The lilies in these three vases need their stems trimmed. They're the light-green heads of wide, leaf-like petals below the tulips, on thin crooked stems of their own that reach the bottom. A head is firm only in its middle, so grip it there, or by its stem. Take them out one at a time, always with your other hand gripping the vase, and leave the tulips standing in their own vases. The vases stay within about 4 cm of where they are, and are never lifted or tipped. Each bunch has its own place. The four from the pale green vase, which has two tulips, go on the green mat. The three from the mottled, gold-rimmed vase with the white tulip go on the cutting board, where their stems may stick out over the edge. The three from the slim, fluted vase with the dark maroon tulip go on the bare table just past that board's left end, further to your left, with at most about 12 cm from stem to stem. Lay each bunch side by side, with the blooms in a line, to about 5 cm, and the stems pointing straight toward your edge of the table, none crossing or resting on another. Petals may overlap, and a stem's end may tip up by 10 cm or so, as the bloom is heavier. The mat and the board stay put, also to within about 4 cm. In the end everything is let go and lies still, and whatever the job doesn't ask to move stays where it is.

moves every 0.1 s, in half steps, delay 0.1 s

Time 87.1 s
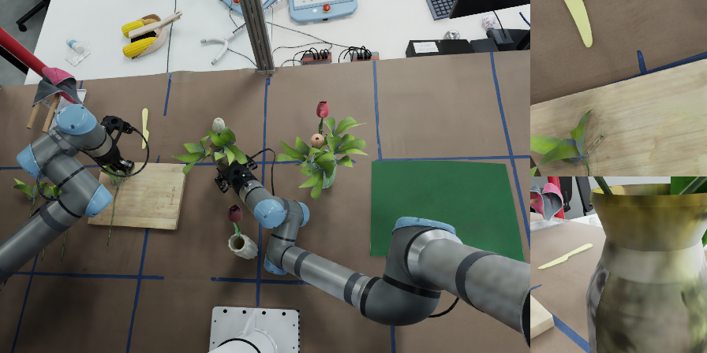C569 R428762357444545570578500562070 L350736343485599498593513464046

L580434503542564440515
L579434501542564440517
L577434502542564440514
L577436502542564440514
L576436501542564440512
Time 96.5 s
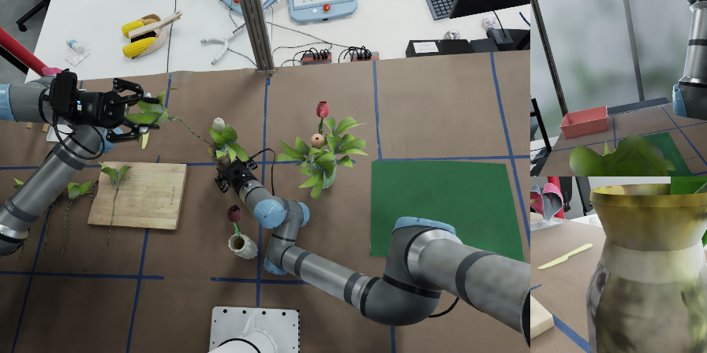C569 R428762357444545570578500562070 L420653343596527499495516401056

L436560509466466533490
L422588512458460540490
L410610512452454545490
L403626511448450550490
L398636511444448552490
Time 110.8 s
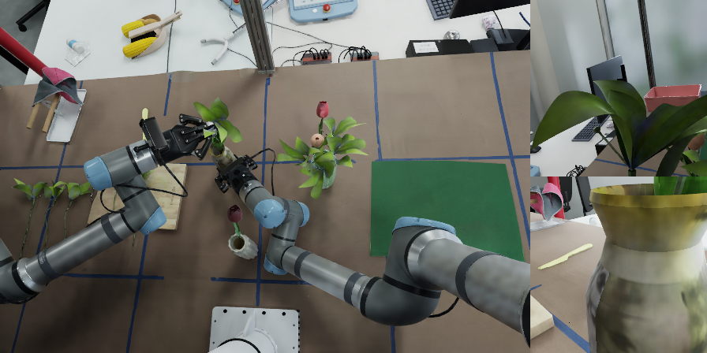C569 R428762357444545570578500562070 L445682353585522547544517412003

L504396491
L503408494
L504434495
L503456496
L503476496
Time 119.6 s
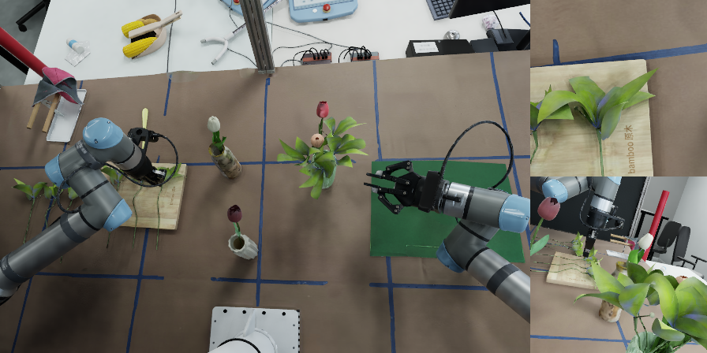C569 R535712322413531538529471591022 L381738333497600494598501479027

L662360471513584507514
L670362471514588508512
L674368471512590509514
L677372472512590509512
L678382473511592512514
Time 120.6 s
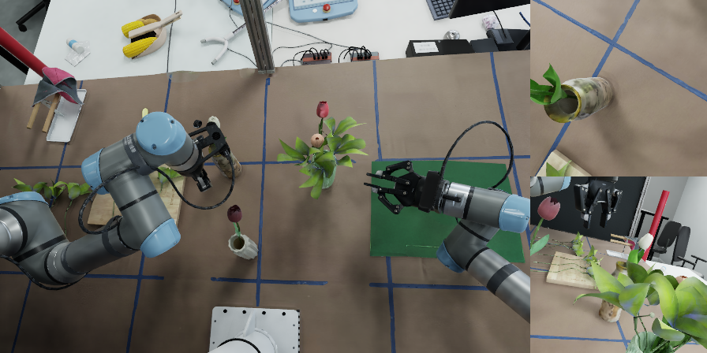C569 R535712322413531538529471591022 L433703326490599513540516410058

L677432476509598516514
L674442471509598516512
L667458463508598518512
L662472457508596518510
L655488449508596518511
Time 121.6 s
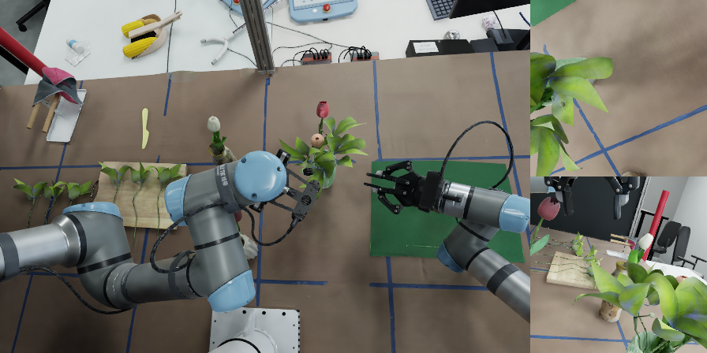C569 R535712322413531538529471591022 L481695314494595529441520422084

L616560474504596523500
L605574487503596521500
L593590503501596522500
L586602514501596522500
L575612522501590522500
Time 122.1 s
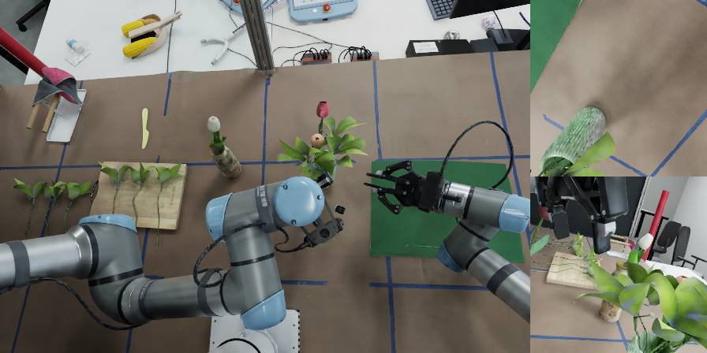C569 R535712322413531538529471591022 L497706312498594533409512461088

L568618526503584521500
L555624529506572519500
L546628529509560516500
L535632529511544512500
L523638528514530508500
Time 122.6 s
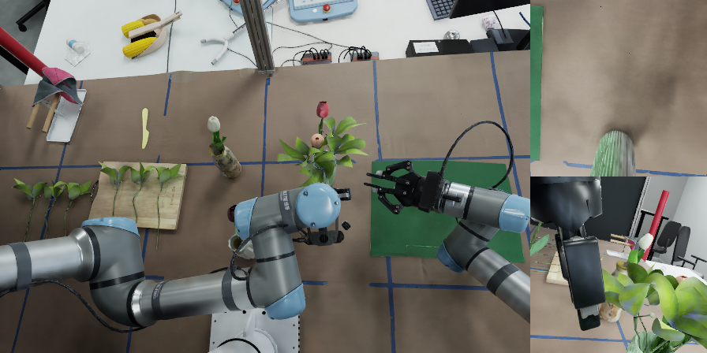C569 R535712322413531538529471591022 L506724316502594535400503499088

L512638530516518505500
L507636528517510502500
L503628530519506501500
L500620532521502500500
L500602532521502500500
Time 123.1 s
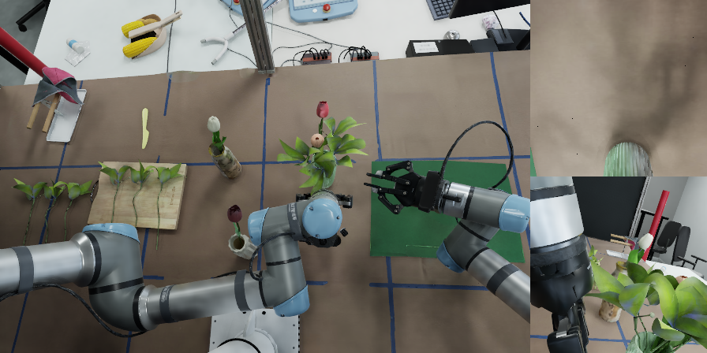C569 R535712322413531538529471591022 L508743320504590543400501507088

L499588531520500498500
L500570528518500499500
L499558526515500498500
L498540517511500499500
L497526511507500501500
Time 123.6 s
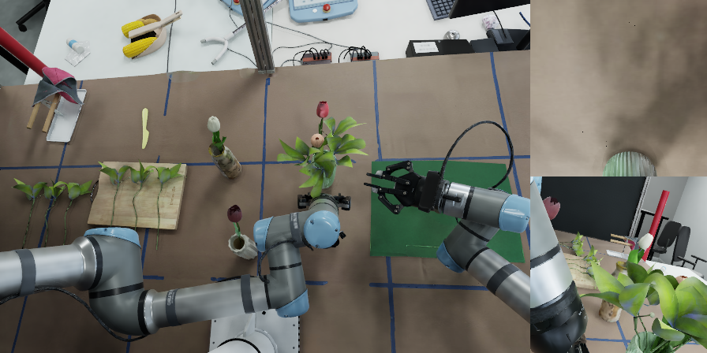C569 R535712322413531538529471591022 L509754325504586551400501507088

L498516505
L499510503
L498506501
hold
hold
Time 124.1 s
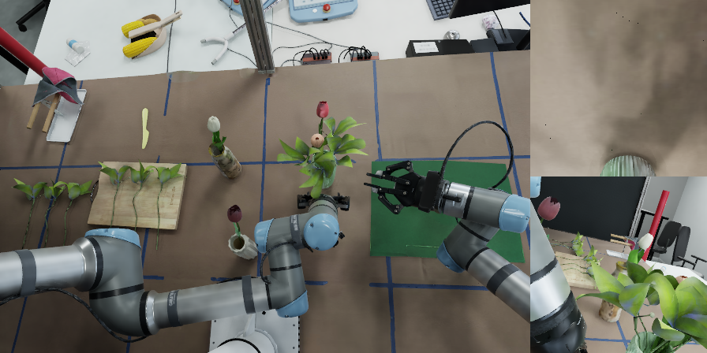C569 R535712322413531538529471591022 L508757326504585553400500507088

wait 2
R495500498500506500500 L501500513508502498500
R492502498501510502500 L501502527517504497500
R484502495499518503500 L499506544529504498500
R480502493499524503500 L497510557537506497500
R474504490498530501500 L495514569546506497500
R468504488498536501500 L496516578553506496500
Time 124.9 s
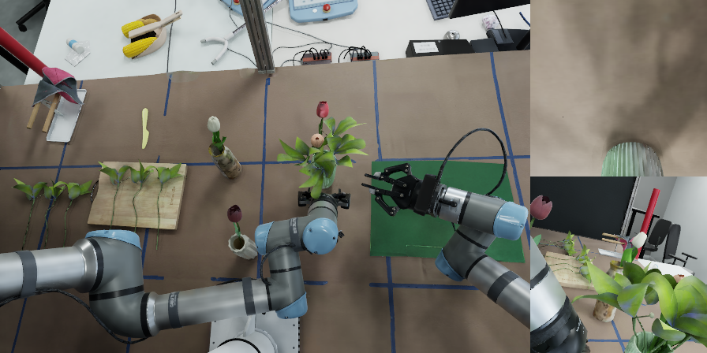C569 R534713321416531544536471589022 L509756331507577563400501509088

R465504487497540502500 L499516579553504496500
R464504486497542502500 L499514576550502495500
R463506484497544502500 L502506565544502496500
R463506484497544502500 L502504556536500496500
R463506484497544504500 L502504545529500498500
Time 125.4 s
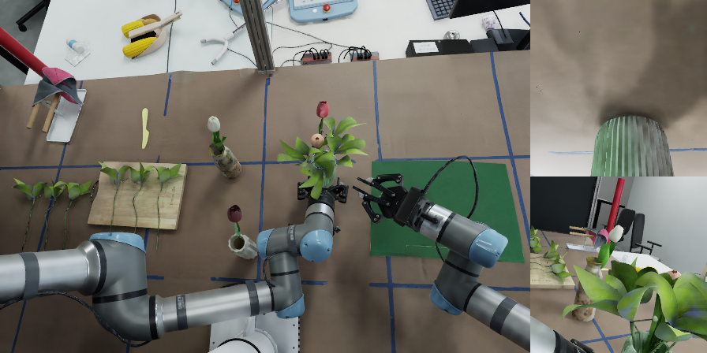C569 R528714319427531561555473579022 L509759342509559580401501511088

R463506484497544504500 L502504536522500499500
R466504485497540504500 L502502524515500498460
R469504485498538501500 L502500515509500500460
R473502488498532501500 L499502507504500500460
R477502488498528501500 L500504504
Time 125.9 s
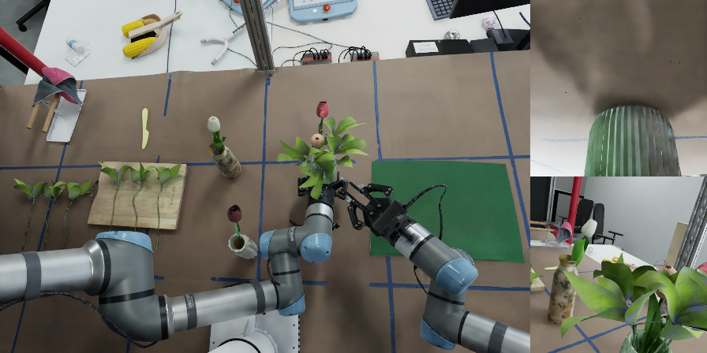C569 R523715317441531575571475566022 L509759346510551586401501511076

R482500492498520501500 L501502502502500499460
R487498493499514503500 L500502500500500500460
R491498496501508502500 L500502500500500500460
R495496498 L500502500500500500460
R496496500
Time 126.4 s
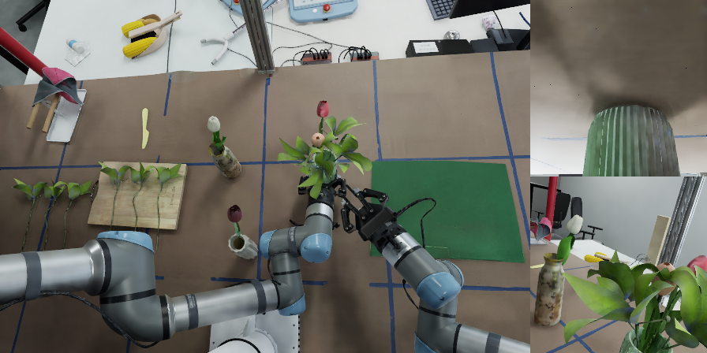C569 R521716316447531579576476560022 L509759347510550586401501511072

R496496500
R497496499
hold
hold
hold
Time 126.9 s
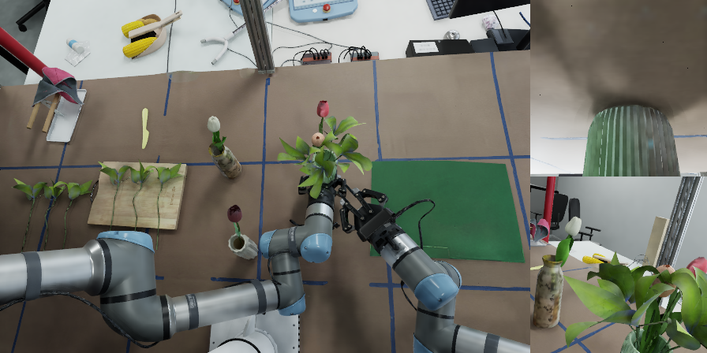C569 R520715316448531580576476560022 L510759347510550586401501511072

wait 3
R494506510
R487508521499502498500
R478514538499504498500
R472520548498506497500
R464524559498506497500
R460526568498508497500
R458528572497506499500
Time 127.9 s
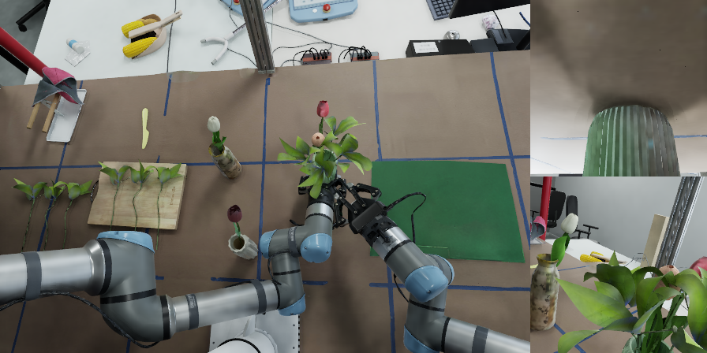C569 R516717322450532580577475558022 L510759347510550586401501511072

R458528572497506499500
R460526568
R464524562
R470522553
R475520546
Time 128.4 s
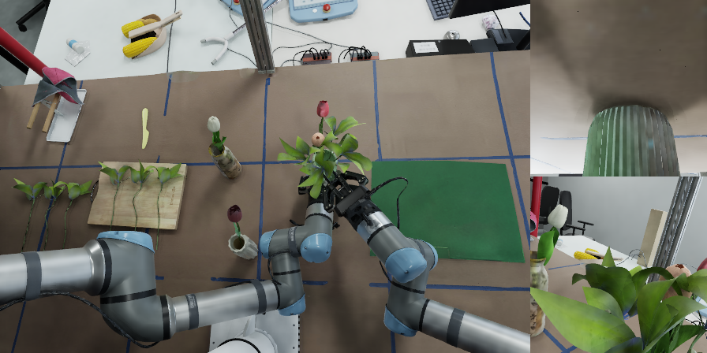C569 R510721332451533581579476557022 L510759347510550586401501511072

R481516536
R486514528
R491510521500502500478
R496506514500502500478
R498504508500502500478
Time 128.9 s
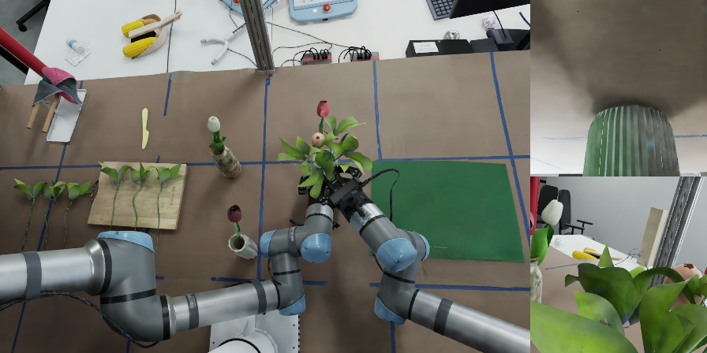C569 R508723336452533581579476557022 L510759347510550586401501511072

R500504504
R502502503501500497490
R502502503
R502502503
R502502503
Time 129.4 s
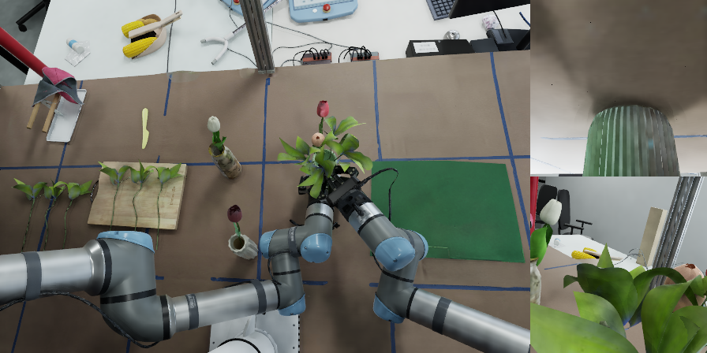C569 R507723337452533581579475556004 L510759347510550586401501511072

hold
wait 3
R501492497
R498484497
R496466493
R494448490
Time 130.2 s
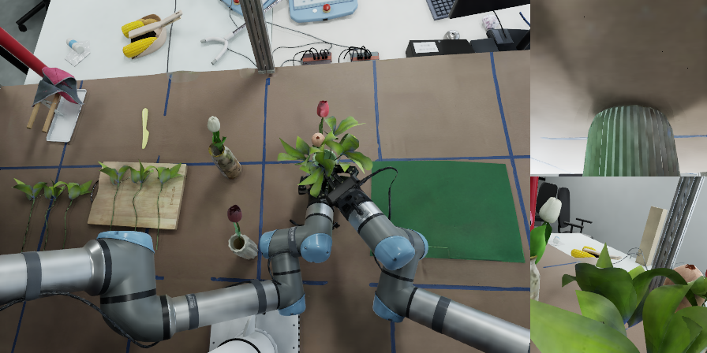C569 R507722337452533581579474556004 L510759347510550586401501511072

R490422487
R488404484
R485382481
R483368478
R481354474
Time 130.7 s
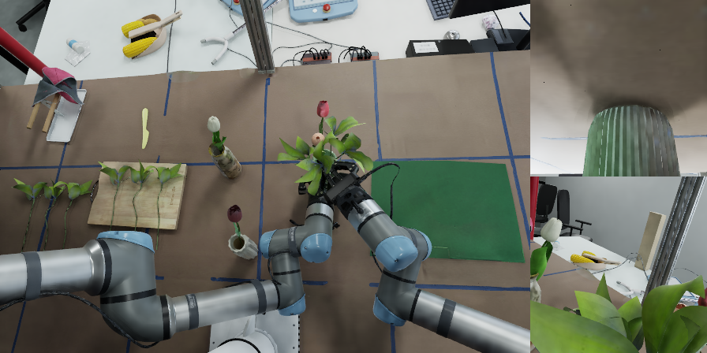C569 R506709335453533582579474556004 L510759347510550586401501511072

R481346474
R481340474
R482338476
R484348479
R486358480
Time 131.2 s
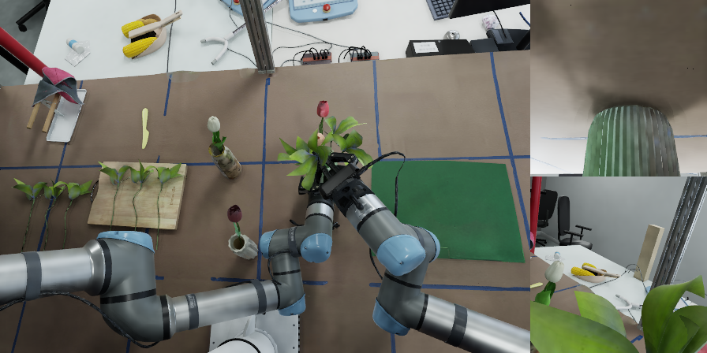C569 R503687332453533582579474556004 L510759347510550586401501511072

R489376485
R490390487
R494420490
R496446493
R497468495
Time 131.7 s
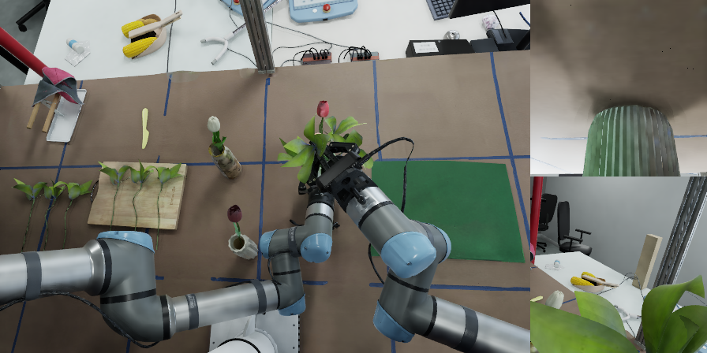C569 R502672331453533582579474556004 L510759347510550586401501511072

R497482495
R497488495
R498492497
R498494497
R496496497
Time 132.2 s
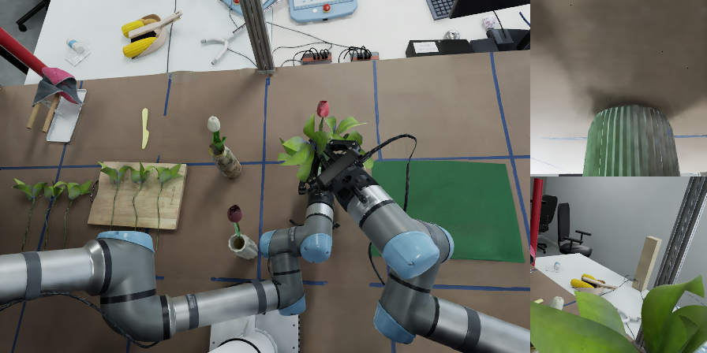C569 R502669330452533582579474556004 L510759347510550586401501511072

hold
hold
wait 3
R505496493496502500497
R508492486491502500497
R518502467478504498497
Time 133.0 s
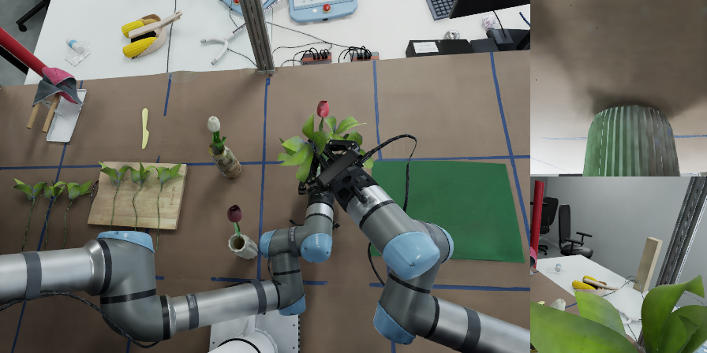C569 R502668330452533581579475556004 L510759347510550586401501511072

R529514449469504497497
R543538425453506494497
R557558406441508494497
R578582399431508491497
R596598398422510489497
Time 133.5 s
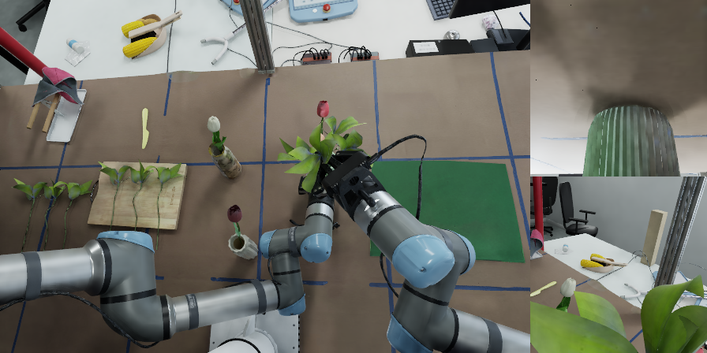C569 R507673320455551573580486559004 L510759347510550586401501511072

R621606418420510485497
R643606436420510481497
R666602464424510479497
R681594488424510476497
R695592507426510475497
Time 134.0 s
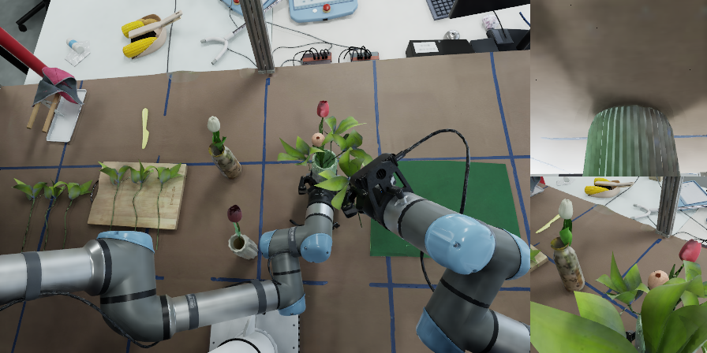C569 R526688310464580548582502558004 L510759347510550586401501511072

R702588520429508476497
R705584527432508476497
R705580534433508478497
R703580539436508481497
R703580542437510482497
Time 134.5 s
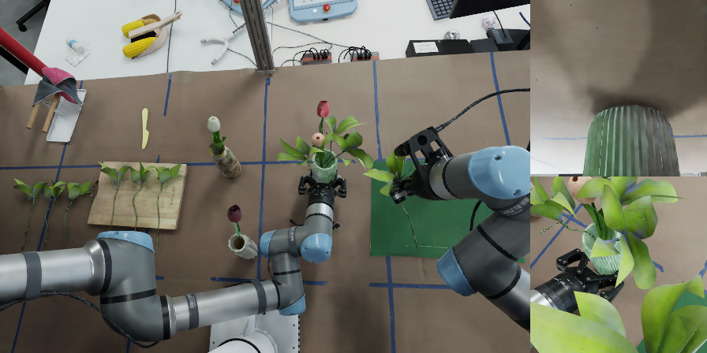C569 R557702314478596517585510552004 L510759347510550586401501511072

R700580546440510483497
R699582548442510482497
R698584549443510484497
R695584549442512487497
R690592549443516493497
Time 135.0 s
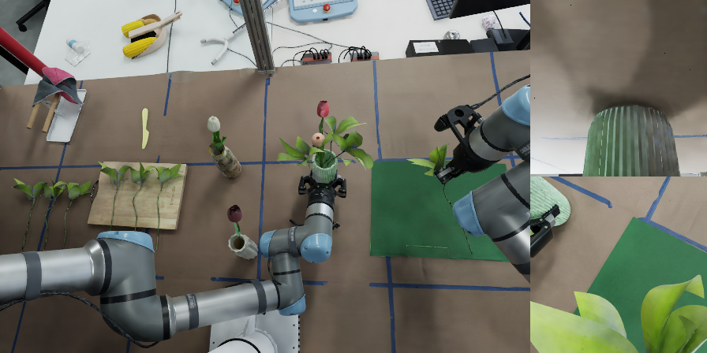C569 R587715321488598488588517544004 L510759347510550586401501511072

R685598547442520498497
R677608545442528507497
R670616544443534516497
R652626541447540523497
R636634538449544528497
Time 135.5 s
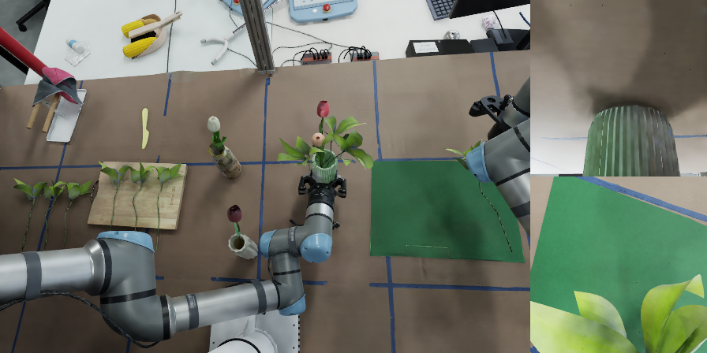C569 R614732328482590460592529526004 L510759347510550586401501511072

R612636531458542528497
R593636526465538524497
R565628518474528519497
R548620512483522514497
R528608505489512509497
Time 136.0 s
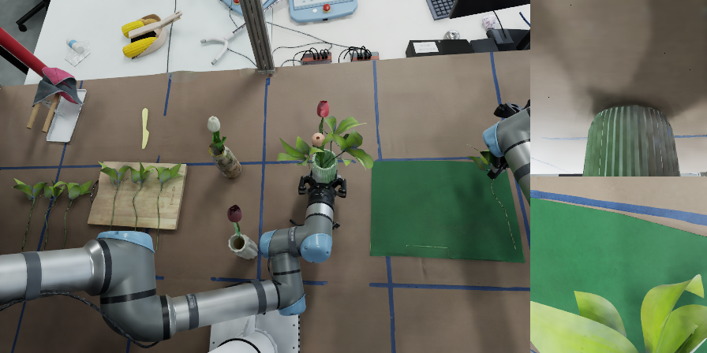C569 R628752333463578449590543501004 L510759347510550586401501511072

R515596503494508506497
R507578501
R504562500
R502548499
R502536499
